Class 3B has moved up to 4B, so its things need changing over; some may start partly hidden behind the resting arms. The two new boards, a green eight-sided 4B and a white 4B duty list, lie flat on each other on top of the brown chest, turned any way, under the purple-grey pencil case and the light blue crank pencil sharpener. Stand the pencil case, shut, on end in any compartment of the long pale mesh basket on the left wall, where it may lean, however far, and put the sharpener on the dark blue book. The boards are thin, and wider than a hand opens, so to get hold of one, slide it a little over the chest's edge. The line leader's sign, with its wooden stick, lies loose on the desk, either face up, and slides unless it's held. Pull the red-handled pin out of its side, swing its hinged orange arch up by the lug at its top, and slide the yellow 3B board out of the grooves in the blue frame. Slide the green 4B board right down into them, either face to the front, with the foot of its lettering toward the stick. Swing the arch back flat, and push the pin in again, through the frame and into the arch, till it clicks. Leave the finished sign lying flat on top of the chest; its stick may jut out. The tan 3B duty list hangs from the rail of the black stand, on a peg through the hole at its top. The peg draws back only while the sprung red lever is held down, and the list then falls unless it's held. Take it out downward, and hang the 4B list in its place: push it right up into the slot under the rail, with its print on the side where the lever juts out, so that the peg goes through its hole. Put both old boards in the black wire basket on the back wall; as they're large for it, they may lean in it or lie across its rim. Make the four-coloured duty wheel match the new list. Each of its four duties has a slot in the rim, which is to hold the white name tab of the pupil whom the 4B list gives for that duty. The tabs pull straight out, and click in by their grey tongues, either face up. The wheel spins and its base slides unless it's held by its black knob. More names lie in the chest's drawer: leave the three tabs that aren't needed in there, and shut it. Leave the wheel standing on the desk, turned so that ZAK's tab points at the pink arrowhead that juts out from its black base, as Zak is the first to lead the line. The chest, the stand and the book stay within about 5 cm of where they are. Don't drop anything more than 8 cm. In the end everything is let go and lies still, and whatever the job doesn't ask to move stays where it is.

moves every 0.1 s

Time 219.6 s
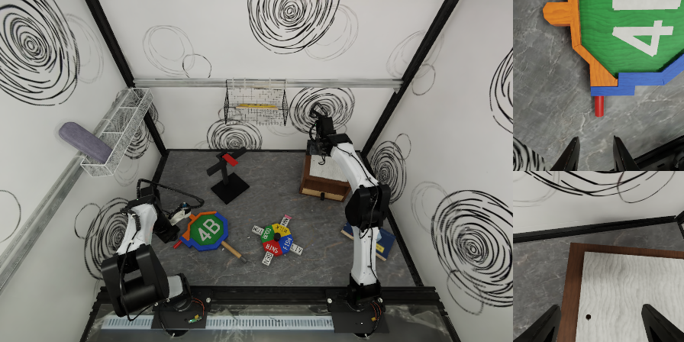C550 R575675429516576564598494483076 L419702335505600507578500437034

R516501529505498502500
R516502529505498502500
R521501533507498503500
R515502529506497502500
R516505528506497502500
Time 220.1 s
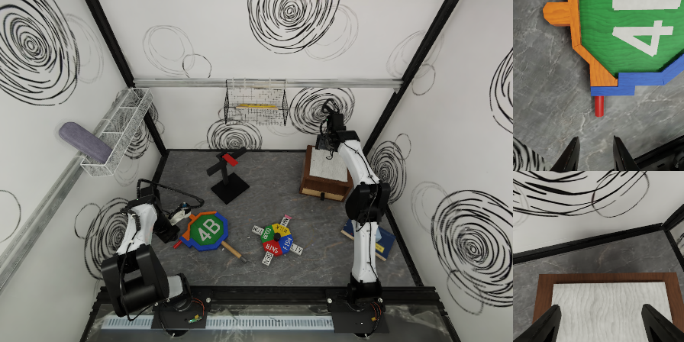C550 R587675437519573565597497475076 L419702335505600507578500437034

R512505529507497502500
R511505530508496502500
R507504527508496502500
R502507524508495501500
R496507522508494501500
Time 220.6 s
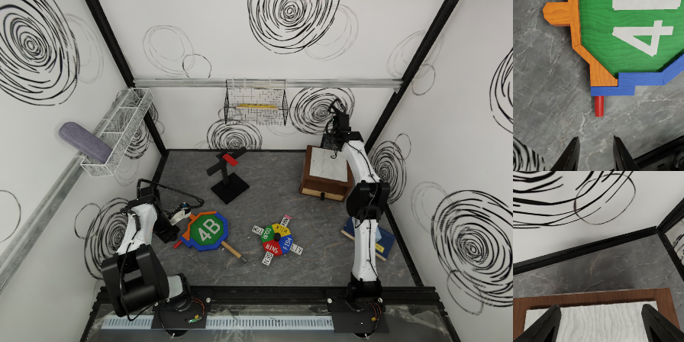C550 R594678442521572567596499471076 L419702335505600507578500437034

R491507520508493501500
R490510516506493501500
R491508514505493500500
R491504513506494500500
R491502512506494500500
